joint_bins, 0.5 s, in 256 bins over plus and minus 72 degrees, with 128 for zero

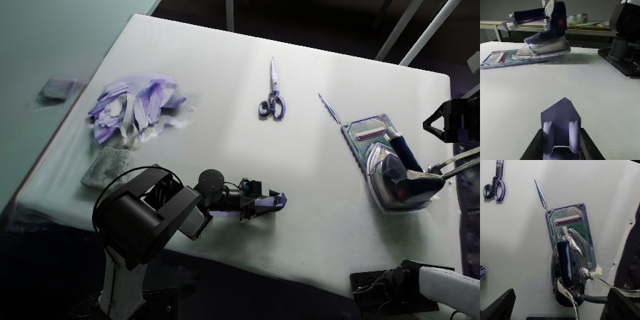R joints -12 77 97 -84 -6 -11, 275 -353 296, 44 2 -90, -1 -100 -3, 95. L joints -40 127 36 77 54 11, 221 -51 42, -8 -99 -15, -100 8 1, 34. Camera 68 54 701, 39 -3 -92, -9 -100 0

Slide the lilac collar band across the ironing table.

128 128 128 128 128 128 255 128 127 128 127 129 129 74
